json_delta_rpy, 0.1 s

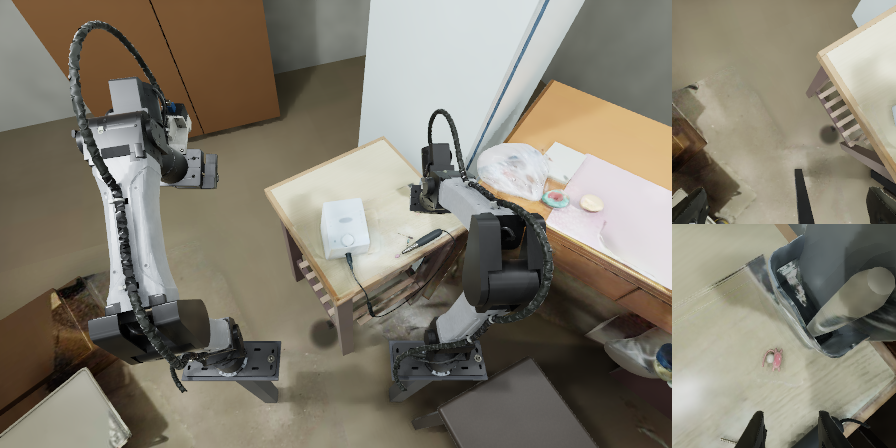R 373 -241 85, 46 -13 -88, -13 -99 8, 33. L 274 283 308, 48 3 -88, 2 -100 -3, 93. Camera -171 6 835, 54 -1 -84, 0 -100 1

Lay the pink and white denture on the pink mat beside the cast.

{"right": {"position": {"x": 1.0, "y": 0.3, "z": -3.5}, "rotation": {"roll": 0.0, "pitch": 0.0, "yaw": -0.2}}}
